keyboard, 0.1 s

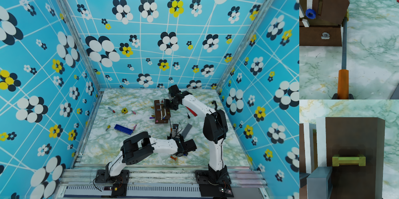R 126 770 565, -33 89 31, 94 33 4, 51. L 152 814 372, -4 54 84, 100 1 4, 12. Camera 883, -1 77 64, 100 1 0

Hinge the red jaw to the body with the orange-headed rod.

R> x40 L> w3 x12
